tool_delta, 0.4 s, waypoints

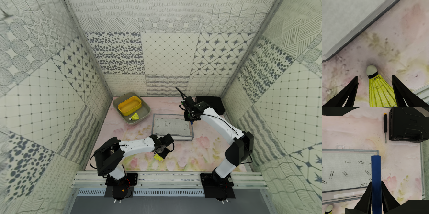R 222 682 460, 15 89 42, 99 -15 -5, 19. L 4 833 274, 12 98 19, 79 2 -62, 71. Camera 872, 0 77 64, 100 0 0

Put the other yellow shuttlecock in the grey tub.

R500500500500500500481 L502504518497501500485
